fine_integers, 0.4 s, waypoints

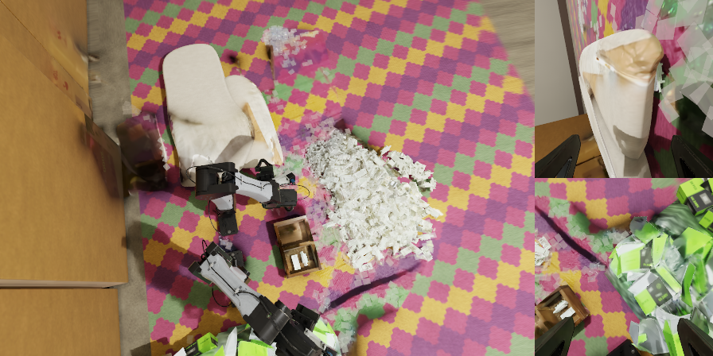R 184 -335 313, 38 -29 -88, -62 -78 -1, 92. L 182 258 76, 6 88 -46, 1 -46 -89, 84. Camera 107 -188 1292, 6 32 -95, 98 -20 0
18435,-33522,31343,27405,-9594,6992,9220,18202,25766,7617,-20533,283,-657,8385

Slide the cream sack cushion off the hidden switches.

18427,-33509,31326,27410,-9592,6982,9220,18208,30917,5015,-20569,786,-284,8394
